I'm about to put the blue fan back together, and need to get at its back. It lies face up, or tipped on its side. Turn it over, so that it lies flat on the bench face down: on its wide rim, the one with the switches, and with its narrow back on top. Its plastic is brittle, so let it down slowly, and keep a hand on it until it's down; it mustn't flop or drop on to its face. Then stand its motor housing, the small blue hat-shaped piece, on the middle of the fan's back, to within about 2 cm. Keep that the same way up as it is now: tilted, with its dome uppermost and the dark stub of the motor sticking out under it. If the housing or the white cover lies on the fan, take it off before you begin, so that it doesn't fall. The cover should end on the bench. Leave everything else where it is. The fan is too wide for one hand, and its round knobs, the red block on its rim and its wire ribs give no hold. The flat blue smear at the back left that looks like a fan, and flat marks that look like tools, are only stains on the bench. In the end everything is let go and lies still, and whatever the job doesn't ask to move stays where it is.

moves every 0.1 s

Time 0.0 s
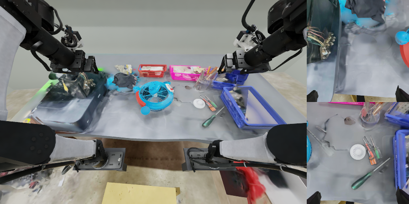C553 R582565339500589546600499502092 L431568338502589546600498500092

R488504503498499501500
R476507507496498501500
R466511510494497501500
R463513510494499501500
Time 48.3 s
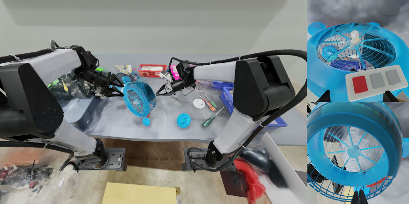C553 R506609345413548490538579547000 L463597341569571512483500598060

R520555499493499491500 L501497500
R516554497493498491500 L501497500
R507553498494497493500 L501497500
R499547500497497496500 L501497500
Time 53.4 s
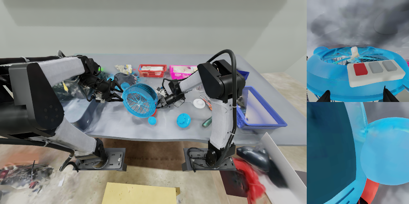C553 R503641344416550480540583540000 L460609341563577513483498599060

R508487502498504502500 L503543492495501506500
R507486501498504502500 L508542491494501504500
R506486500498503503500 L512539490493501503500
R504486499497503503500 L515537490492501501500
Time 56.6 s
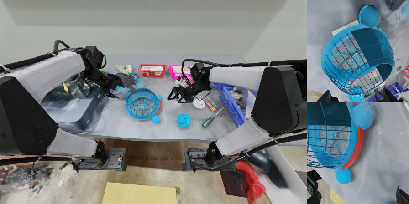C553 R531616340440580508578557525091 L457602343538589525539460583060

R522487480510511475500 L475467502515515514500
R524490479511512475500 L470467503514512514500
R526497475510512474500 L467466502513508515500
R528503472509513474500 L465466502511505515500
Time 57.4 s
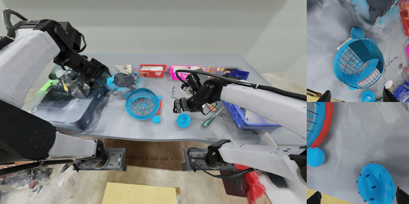C553 R540616323475594522596520521091 L445584343526589537557455569060

R518508486504509486500 L476483500504498511500
R515504493505508490500 L481489499503498509500
R512503495505507492500 L483491499502498508500
R511503495504506493500 L484492499502498508500
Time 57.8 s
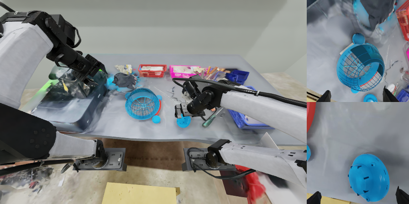C553 R543619318487596523598509517091 L441579344520589540559456568060

R510503494503505493500 L485491500502498507500
R509503495503505494500 L486493499501498507500
R508503496503504494500 L486493499501498507500
R508502496503504495500 L486494499501498506500
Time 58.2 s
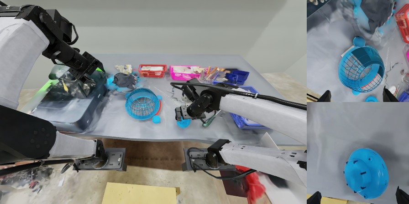C553 R544621316492597522599504516091 L439577343517589542560457568060

R508502496503504495500 L485494499501497506500
R508500498504504496500 L487497500501498505500
R506499500504503497500 L489498500501498505500
R506498501504503497500 L491499500500498504500
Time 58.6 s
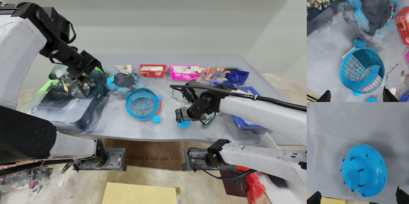C553 R545622315494597522599502515091 L438576343515589542560458568060

R505497501504503498500 L491499500500498504500
R505497501504503498500 L491499500500498504500
R505497502504503498500 L492499500500498504500
R504498502503502498500 L493500499500499503500
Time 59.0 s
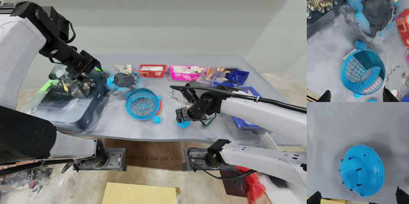C553 R546622315496597525599501514091 L437576343513590543560459568060

R503499501 L495500499
L497500500
hold
hold
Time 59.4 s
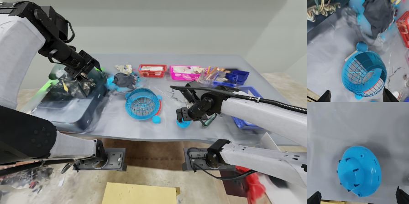C553 R546622315497597526599500513091 L436576343511590543561460568060

hold
hold
R499507501499501500500
R498513502499503500500
R497521505500504501500
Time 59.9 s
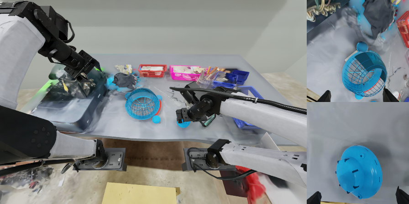C553 R546624315497597526599500511091 L435576343511590543561460568060

R497524507500505500500
R499520505499504500500
R500516504499503499500
R499514505
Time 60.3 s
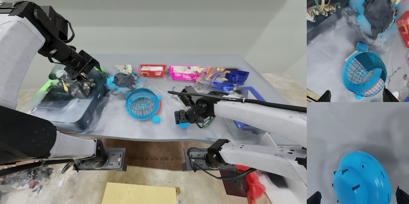C553 R546629316498597526600500508091 L435576343511590543561460568060

R499514506
R500512505
R500509504
R501509504
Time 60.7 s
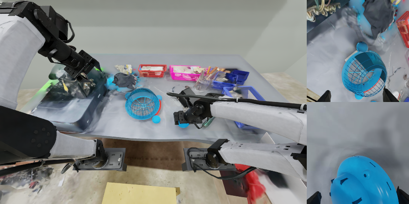C553 R545633317498597526600500508091 L435576343511590543561460568060

R500510505
R501511505
R501508504
R501505503
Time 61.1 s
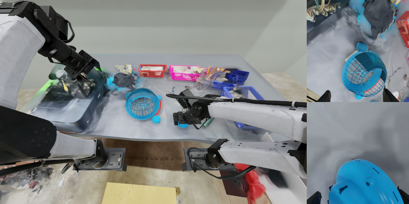C553 R545635317498597526600499508091 L435576343511590543561460568060

R501503504
R500503504
R501502502
hold
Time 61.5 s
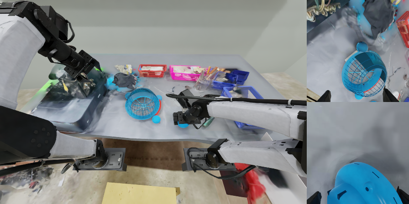C553 R545636318499597525600499507091 L435576343511590543561460568060

hold
hold
R499500500500500501469
R499500500500500501469
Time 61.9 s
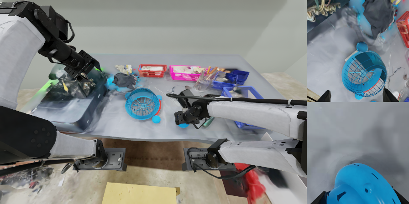C553 R545636318499597526600499507073 L435576343511590543561460568060

R500500500500500500485
R499500499500500501491
R499500500500500501491
R499500499499500501491
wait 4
R500488499499501498490
R501475499499502495490
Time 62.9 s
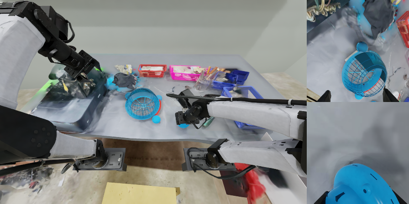C553 R546636318499597525600499507070 L435576343511590543561460568060

R491454507500503491490
R480436521505503489490
R464432535509503492490
R458438538510504494490
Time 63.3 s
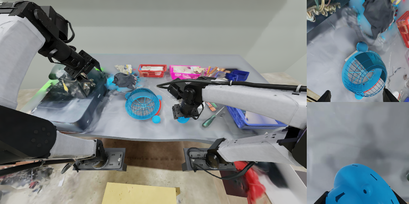C553 R540620319512597519599486509070 L435576343511590543561460568060

R459453533508504496490
R461462529508503498490
R464466526507503500490
R476474519506502500490
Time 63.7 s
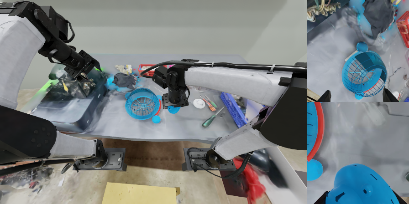C553 R528610327515597521598483508070 L435576343511590543561460568060

R474476519507502501490
R470476519506501501490
R461474523507500502490
R472478517506501502490
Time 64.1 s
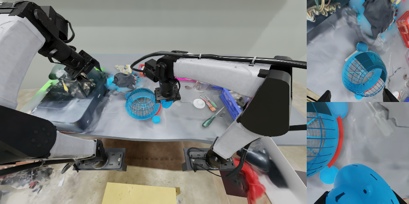C553 R519606332514596523598484508070 L435576343511590543561460568060

R472480517506501502490
R468480518507501502490
R459479523508500503490
R471483515507500502490
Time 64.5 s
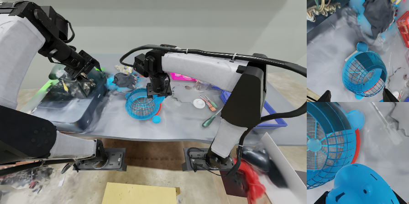C553 R509603337512596525599485509070 L435576343511590543561460568060

R471484516507501503490
R468484518508501504490
R459484522509500505490
R471486515507500503490
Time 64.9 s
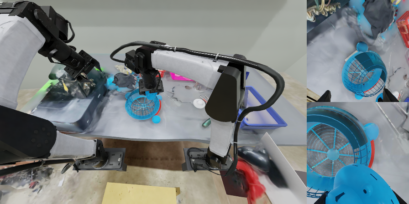C553 R499602342508595529599489509070 L435576343511590543561460568060

R474489514505501504490
R475489514504501505490
R473491514504501506490
R475493510503501505490
